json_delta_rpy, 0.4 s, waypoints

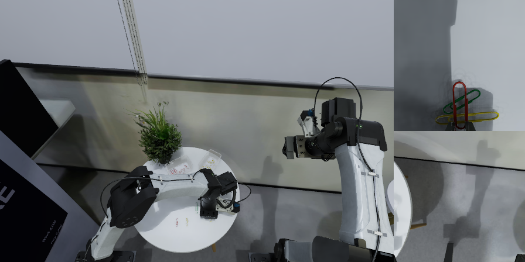R 270 -352 312, 49 -1 -87, 0 -100 1, 92. L 176 -67 18, -2 -6 -100, -99 11 1, 9. Camera -123 -11 806, 70 0 -72, 1 -100 1

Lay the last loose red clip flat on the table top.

{"right": {"position": {"x": 0.1, "y": 0.0, "z": 0.1}}, "left": {"position": {"x": 1.3, "y": -3.4, "z": 34.3}, "rotation": {"roll": -0.7, "pitch": -0.5, "yaw": 10.5}, "grip": 0.05}}
